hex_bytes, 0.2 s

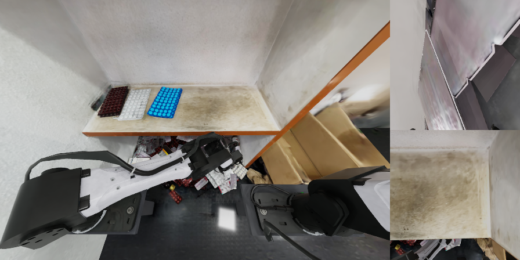R 177 -2 279, 2 87 49, 100 -1 -1, 43. L 90 657 337, -33 45 83, 17 89 -41, 51. Camera 688, -1 81 58, 100 1 0

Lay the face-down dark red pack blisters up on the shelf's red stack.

8008008008008008008A68007E583482980E81B6FF
